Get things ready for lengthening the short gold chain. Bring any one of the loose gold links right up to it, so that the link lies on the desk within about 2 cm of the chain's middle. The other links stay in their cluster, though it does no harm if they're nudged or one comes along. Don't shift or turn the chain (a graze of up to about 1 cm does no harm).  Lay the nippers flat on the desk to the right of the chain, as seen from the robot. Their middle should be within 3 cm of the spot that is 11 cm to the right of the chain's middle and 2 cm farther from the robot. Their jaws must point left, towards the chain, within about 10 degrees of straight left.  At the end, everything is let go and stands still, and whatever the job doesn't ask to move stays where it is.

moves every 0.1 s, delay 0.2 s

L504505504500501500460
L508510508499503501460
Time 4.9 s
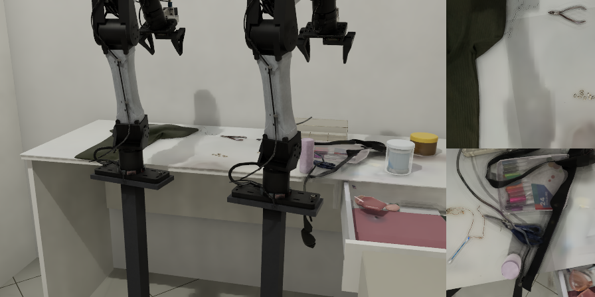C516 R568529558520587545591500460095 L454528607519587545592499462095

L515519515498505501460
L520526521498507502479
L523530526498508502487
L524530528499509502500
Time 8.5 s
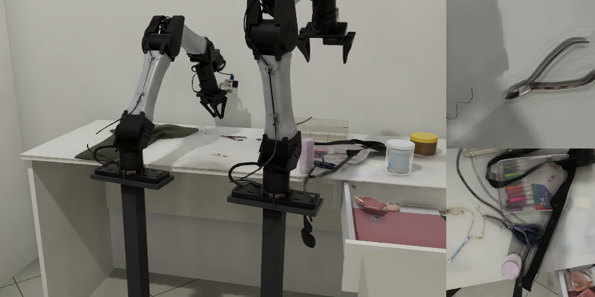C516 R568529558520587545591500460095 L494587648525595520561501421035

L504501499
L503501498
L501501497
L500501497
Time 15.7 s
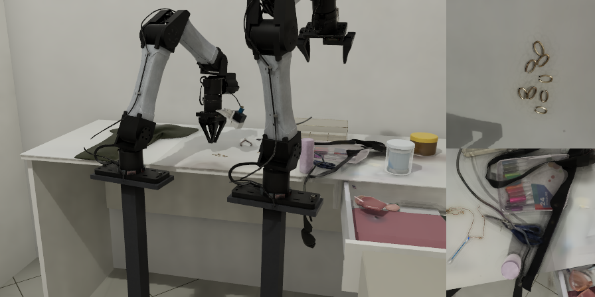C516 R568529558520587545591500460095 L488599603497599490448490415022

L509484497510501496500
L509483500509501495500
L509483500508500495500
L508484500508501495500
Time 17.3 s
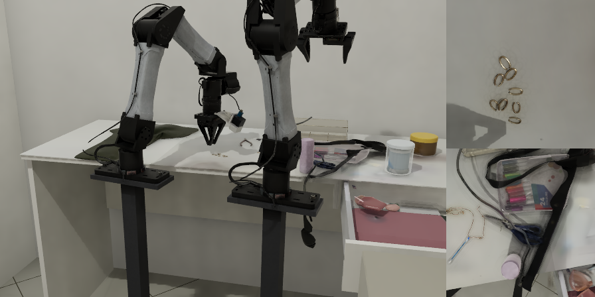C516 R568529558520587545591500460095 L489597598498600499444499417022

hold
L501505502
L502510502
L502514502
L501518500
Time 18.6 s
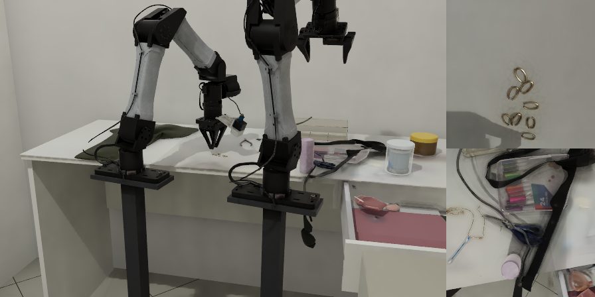C516 R568529558520587545591500460095 L490602599500600502445502417022

L497517497497500502500
L497514497498500502500
L497512497
L497511497497500502500
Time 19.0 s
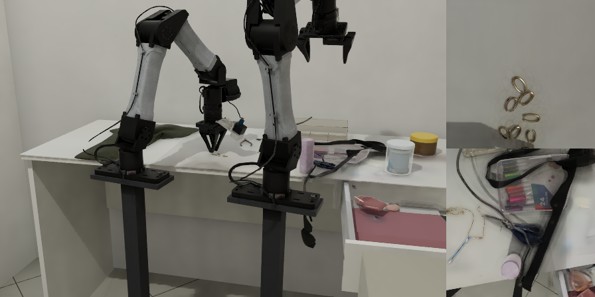C516 R568529558520587545591500460095 L490604599500600502445502417022

L497510497497500502500
L497510497497500502500
L498508497
L499505498
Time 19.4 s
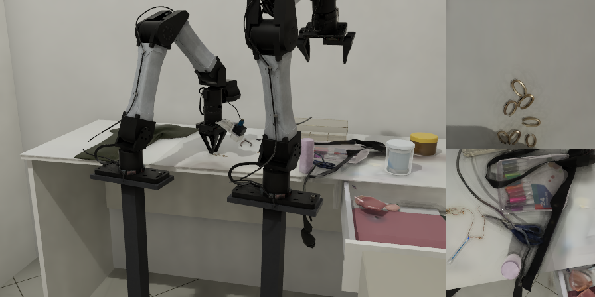C516 R568529558520587545591500460095 L490606599499600501445500417022

L499503499
L499503499499500500495
L499503499499500500495
L498503498499500501495
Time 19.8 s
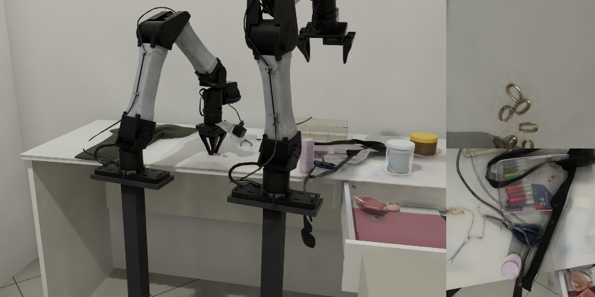C516 R568529558520587545591500460095 L490606599499600501445500417020

L498503498499500501495
L498503497498500501495
L497503497498500501495
L497503497498500501495
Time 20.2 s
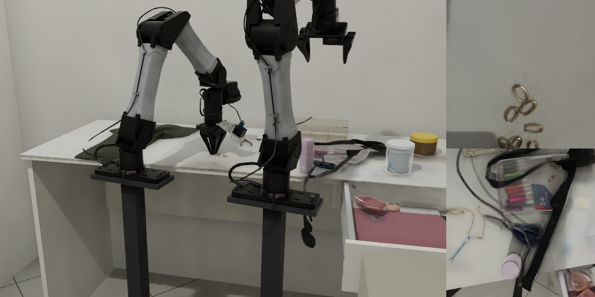C516 R568529558520587545591500460095 L490606599500600501445501417013

L498503496498500501495
L498503496498500501495
L498503496498500501495
L497503496498500501495
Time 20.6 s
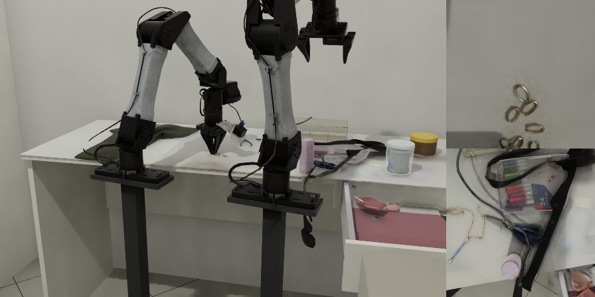C516 R568529558520587545591500460095 L490606599500600501445501417009

L497503496498500501509
L497503496
L498503496
L498503496
L498503496
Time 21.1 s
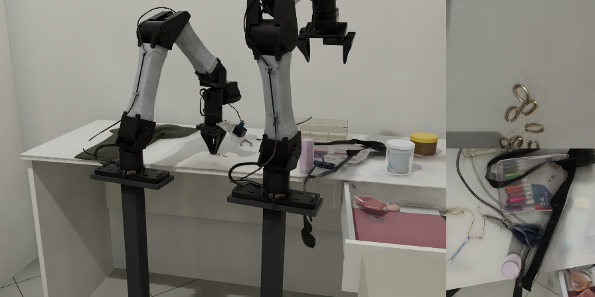C516 R568529558520587545591500460095 L490606599500600501445501417009

L497503496
L497503496
L498503496
L498495496
L497488496
L500475494498503501500
L503463493499506501500
L516457488501513499500
L526456481502519497500
L522464483503516497500
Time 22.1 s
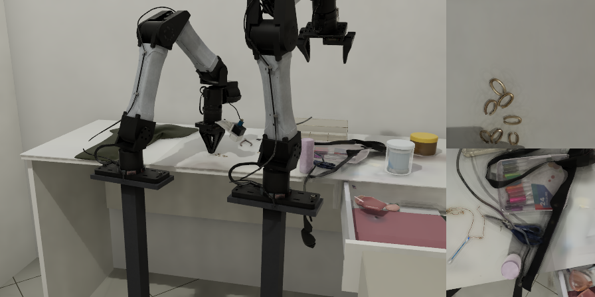C516 R568529558520587545591500460095 L490603596496600497442495418009

L524472480502516497500
L526478478502516496500
L528479479503516496500
L531480478503517495500
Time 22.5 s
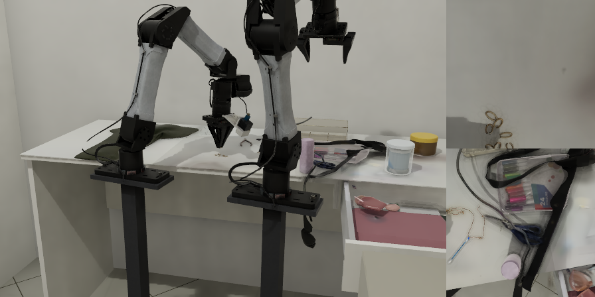C516 R568529558520587545591500460095 L497598589495600497429494430009

L529480482503515495500
L527481485503513495500
L521483489502510496500
L517488492502509496500
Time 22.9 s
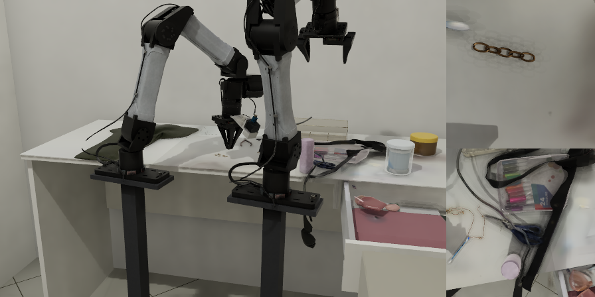C516 R568529558520587545591500460095 L505597581496600498419495442009

L514492494501508497500
L514494494501508497500
L514495495501508497500
L514493497502507496500
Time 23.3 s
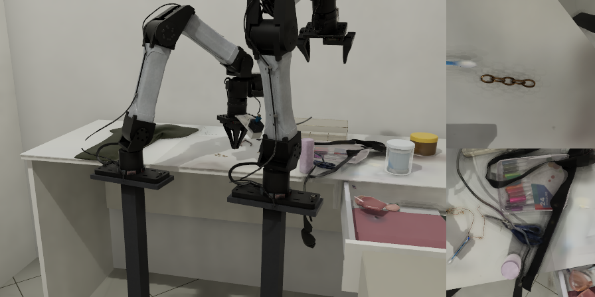C516 R568529558520587545591500460095 L507596577495600499415495448009

L514494499502506495500
L514496501502505495500
L514498501502505495500
L512498501502505496500
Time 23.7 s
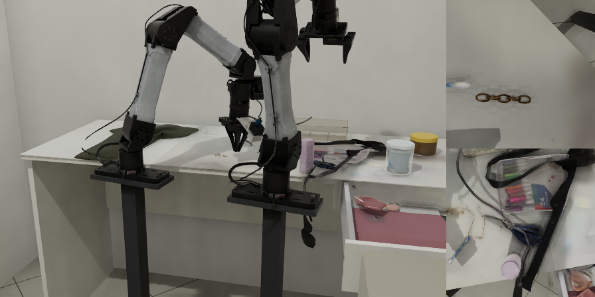C516 R568529558520587545591500460095 L509597575495600499413495452009

L511496501502504496500
L509495502502503496500
L508494502502502496500
L508494502502502496500
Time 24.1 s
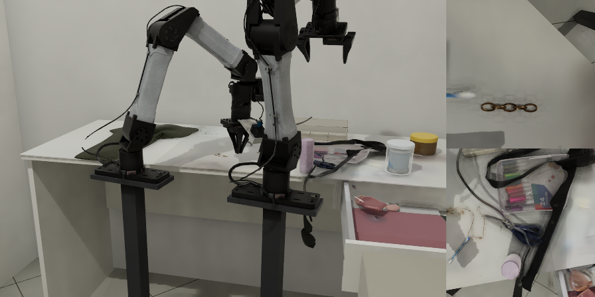C516 R568529558520587545591500460095 L510598575495600499412495453009

L507494502501502496500
L507494502501502497500
L506494501501502497500
L506494501501502497500
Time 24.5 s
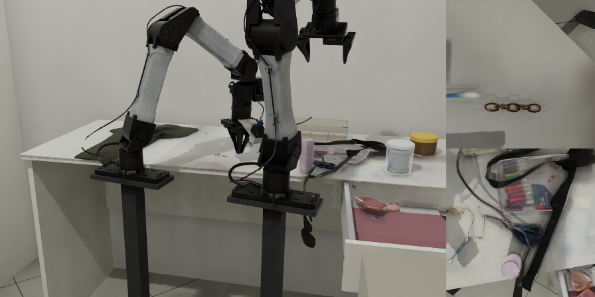C516 R568529558520587545591500460095 L510599575496600499411496454009

L505494501501501497500
L504494502
L504494502
L503494501
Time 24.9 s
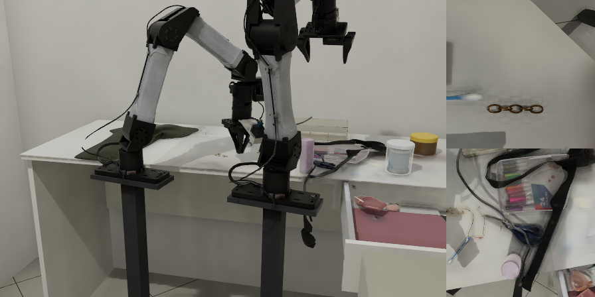C516 R568529558520587545591500460095 L511599575497600500411497455009

L503494501
L502495501
L501497501
hold
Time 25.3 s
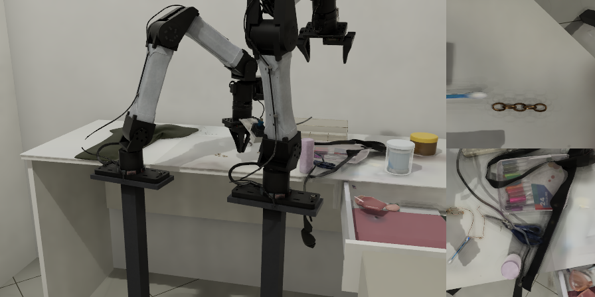C516 R568529558520587545591500460095 L512597576498600500410499455009

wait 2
L499507500
L500513500
L499513500
L497518498
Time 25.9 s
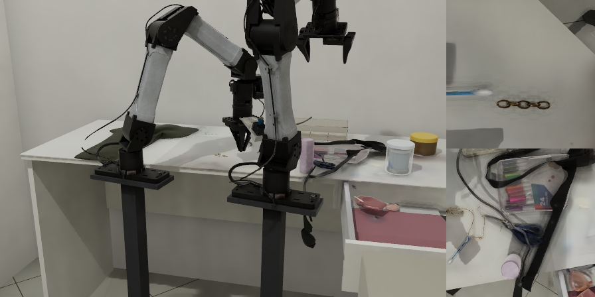C516 R568529558520587545591500460095 L513597576500600501410500455009

L495522497499500503500
L494522497498500503500
L495523497498500504500
L494524496498500504500
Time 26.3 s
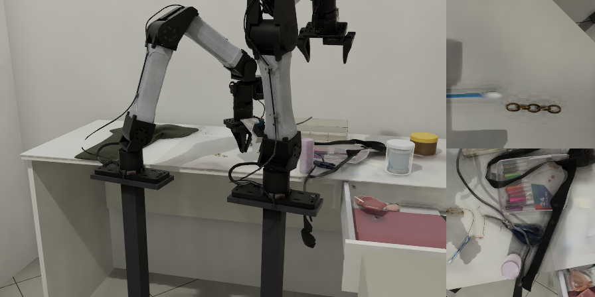C516 R568529558520587545591500460095 L513598577502600502410503455009

L493525496498500505500
L492526496498500505500
L492525496498500505500
L492523496498500505500
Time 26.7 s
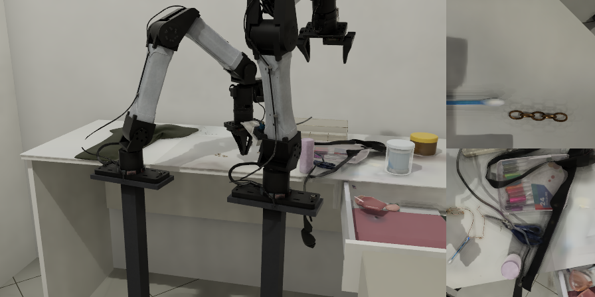C516 R568529558520587545591500460095 L514601577503600502411503456009

L491520495498500505500
L492518496498500504500
L491517495498500505500
L491517495498500505500
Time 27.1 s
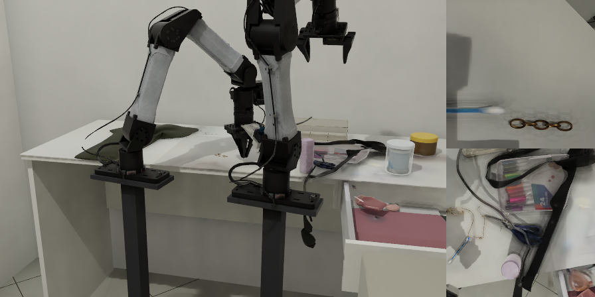C516 R568529558520587545591500460095 L514602577503600502411504456009

L491516495498500505500
L492514496498500505500
L495509497499500503500
L498503499
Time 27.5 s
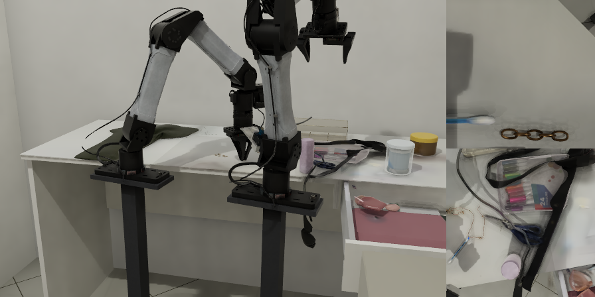C516 R568529558520587545591500460095 L512606576500600500410500456009

hold
hold
L499501500500500500514
L499501500500500500507
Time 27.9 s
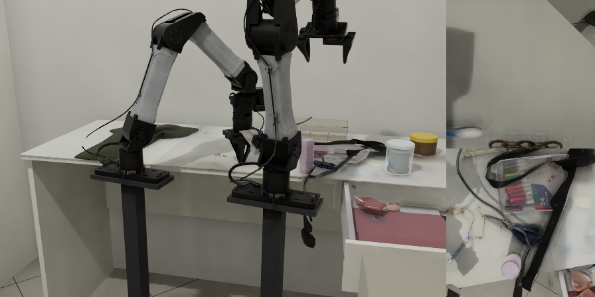C516 R568529558520587545591500460095 L512606576499600500410499456009

hold
L503501501
L503501501
L502501501
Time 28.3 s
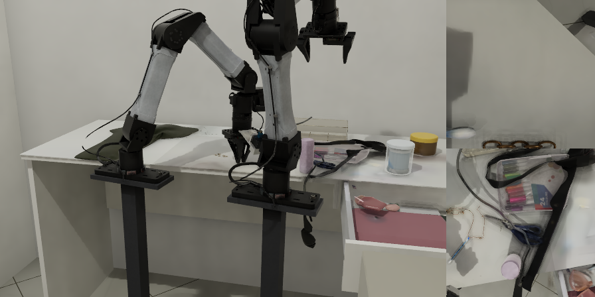C516 R568529558520587545591500460095 L511606575498600499410498456017

L502501501
L502492501
L501484501
L499470503500497498500
L495456504499495498500
L496455505499495497500
L490451507498492496500
L482452507496489497500
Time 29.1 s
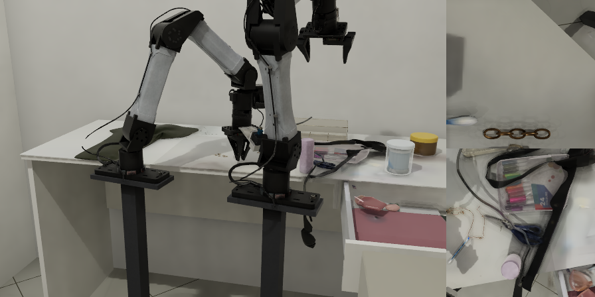C516 R568529558520587545591500460095 L511600576499600499411499455017

L478454507495488498500
R496504506500499500460 L477452508496483495540
R492508512499498500460 L475452508497480492540
R486516521499497500460 L471454508498477491540
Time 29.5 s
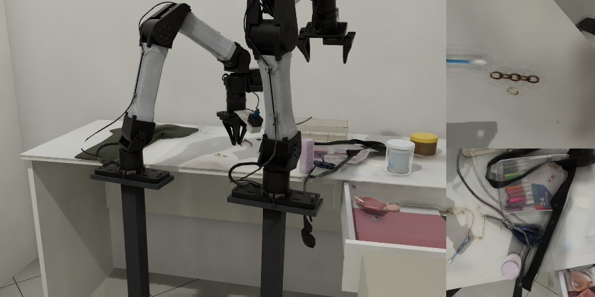C516 R568529558520587545591500460077 L507590579503600497416501446034

R482522529499497500475 L469458508498476491540
R488519524499499500484 L474471502497481494531
R490518527500499500500 L477477501496483495512
R489519530500499499500 L479479501496484495500
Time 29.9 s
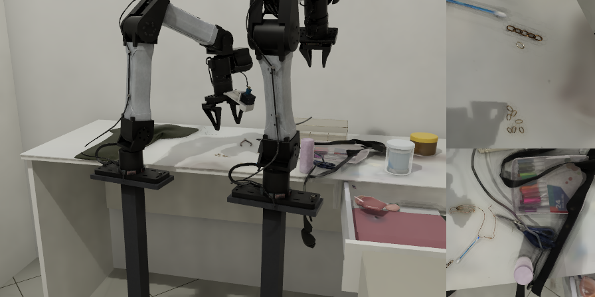C516 R560534565515588545594501466031 L500578584514599500430509429094

R484524534499498499500 L477476503497483494500
R488519526 L482478501498487495500
R491518526500500500500 L482477500498487494500
R489518528500500499500 L481478500497486494500
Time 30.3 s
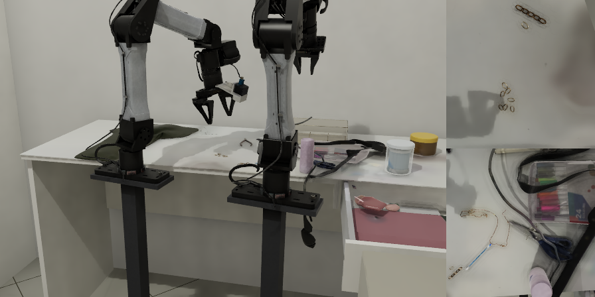C516 R555541574513589544596501471031 L494574586518598501441511420094

R483523534500498499500 L477476503497483493500
R486521527 L482479501498487494500
R488521527499499500500 L483478500498487494500
R488519529500499499500 L483478500498486494500
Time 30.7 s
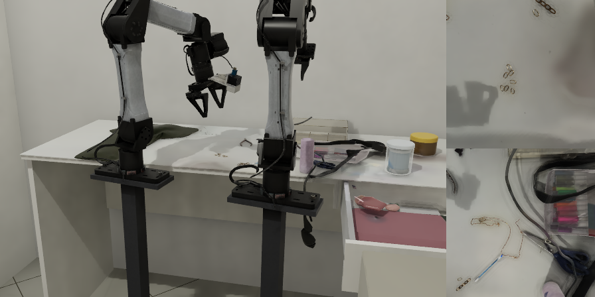C516 R549546582511589544597501474031 L489569589524597503453514413094

R483523534499497499500 L479475503498484493500
R486519528 L484477502499487494500
R487518528500498499500 L485475502499487493500
R487516530501498499500 L485473503499487492500
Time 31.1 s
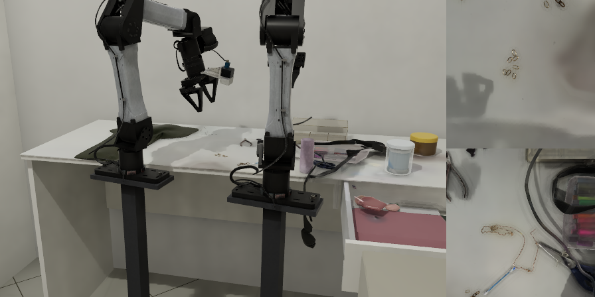C516 R544553590509590542598500478031 L484565591527596505466514407094

R482519535501497499500 L482468506500484491500
R486514529 L487470504501487492500
R486513530502498499500 L488470503501488492500
R486512532502497499500 L486471503500487492500
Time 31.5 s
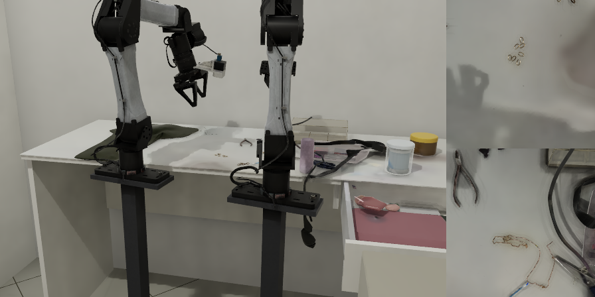C516 R539560598507591540598500482031 L479561593531595507479514403094

R482515538502496499500 L482469505501484491500
R485514530501497499500 L486472503501487493500
R485517528501497499500 L487471502501488492500
R485518529501497500500 L487471503501487492500
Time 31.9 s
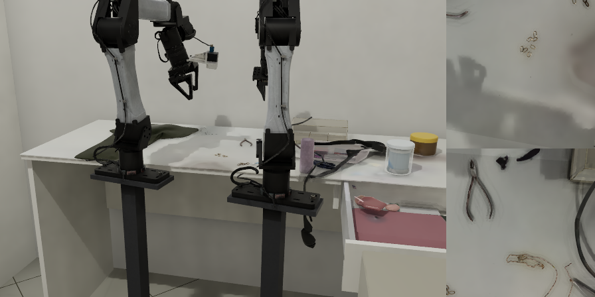C516 R534566607505591540599500487031 L474556596535593511492515401094

R482521535501496500500 L484469505501485491500
R486518528501497500500 L488473501502489493500
R485521525499497500500 L490474500502490493500
R485520524498497500500 L491475499501491494500
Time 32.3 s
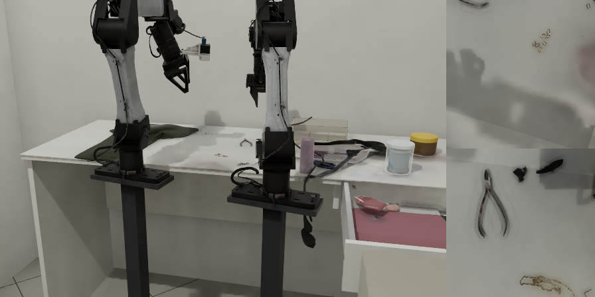C516 R529573615504592540600500491031 L469552598538591515505514401094

R484521527498496500500 L490475501501490494500
R486520520497496500500 L493477500502492494500
R489519514497497500500 L495481499502494495500
R491515512497497500500 L497484497501495496500
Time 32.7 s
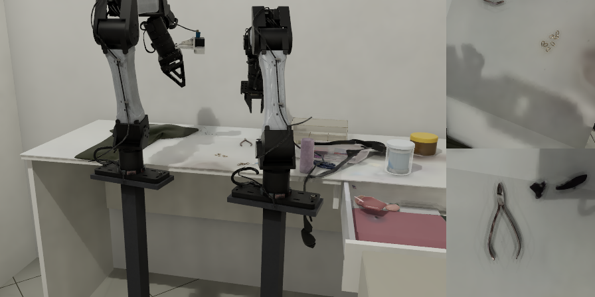C516 R525579621503593538600500494031 L467548600540590518514514402094

R491514511497497500500 L497483498502495496500
R490515508497497500500 L497483498502496496500
R491515504496496500500 L497483499503496496500
R492513502496497500500 L498484498503496497500
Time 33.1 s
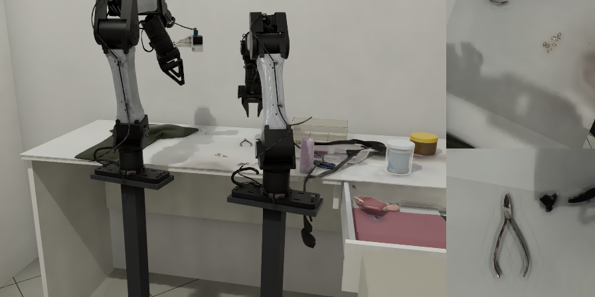C516 R523582626502593537600500495031 L466547600541590518517513402094

R493511504497497500500 L499484498503497497500
R493512503497497500500 L499485498503498497500
R493513503496497500500 L499485498503498497500
R493513502496497500500 L499485498503498498500
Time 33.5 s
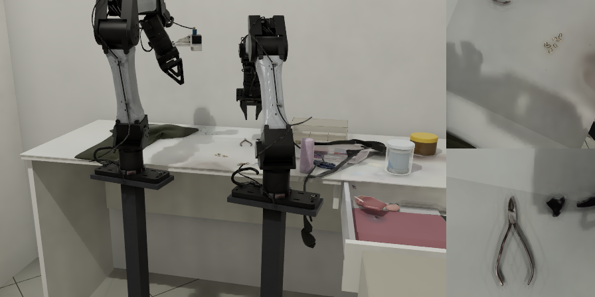C516 R522584627502593536600500496031 L465547600541589519518512402094

R494510501497497500500 L499485497503498498500
R495508498497497500500 L499487497503498498500
R496506498497498500500 L499492497
R496506498497498500500 L499497498
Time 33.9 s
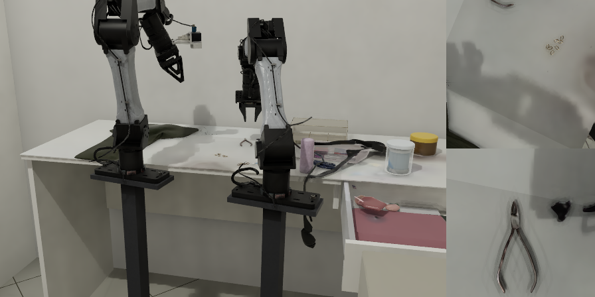C516 R522586628501594535600500497031 L465544600542588521519514403094

R496506498497498500500
R496506498498498500500
R497505497 L500501502
R499503498 L500501502
